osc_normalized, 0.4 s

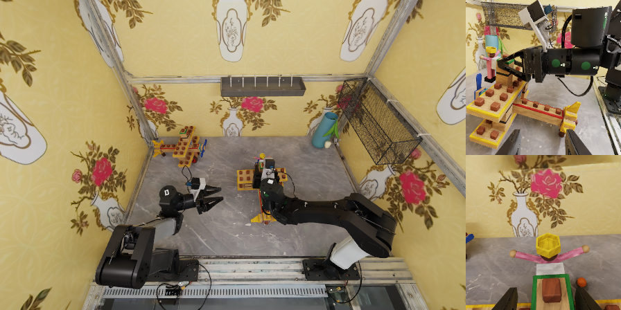R 353 -60 213, 99 6 -12, 5 -100 -7, 46. L 227 122 213, 22 -97 2, -97 -22 7, 37. Camera -141 58 882, 65 1 -76, 0 -100 -2

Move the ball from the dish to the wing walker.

[-0.101, 0.032, 0.240, -0.173, 0.012, 0.048, -0.25, 0.000, 0.000, 0.000, 0.000, 0.000, 0.000, 0.18]
